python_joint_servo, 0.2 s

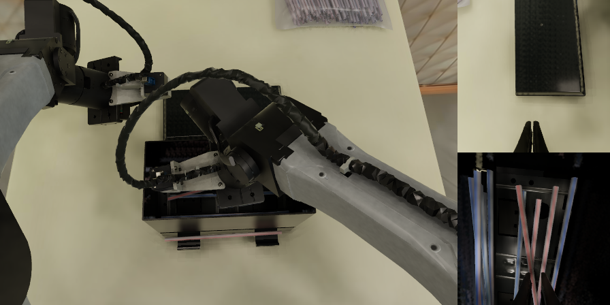R joints 39 104 78 -51 -3 -58, 294 21 99, 15 20 -97, 98 11 17, 12. L joints 2 117 86 -42 33 93, 449 156 85, 27 -53 -80, -94 1 -33, 4. Camera 109 35 670, 37 -4 -93, -5 -100 2
right.servo_j([0.684, 1.808, 1.359, -0.884, -0.058, -1.011])
right.gripper.move(0.012)
left.servo_j([0.040, 2.043, 1.507, -0.730, 0.570, 1.630])
left.gripper.move(0.004)

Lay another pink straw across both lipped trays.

right.servo_j([0.683, 1.815, 1.330, -0.865, -0.057, -1.013])
right.gripper.move(0.013)
